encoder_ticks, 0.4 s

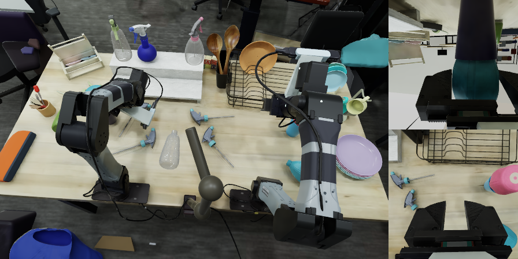R joints -6 57 71 -68 -4 -5, 253 -266 258, 58 1 -81, 0 -100 -1, 38. L joints -6 93 55 -42 -62 102, 310 380 132, 18 87 -45, -98 21 2, 92. Camera -186 -20 849, 49 2 -87, 7 -100 1
1981,2699,2854,1272,2008,1994,38,1974,3104,2676,1567,1340,3212,92

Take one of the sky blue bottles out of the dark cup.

1981,2699,2854,1272,2008,1994,39,1981,3089,2679,1584,1349,3219,93
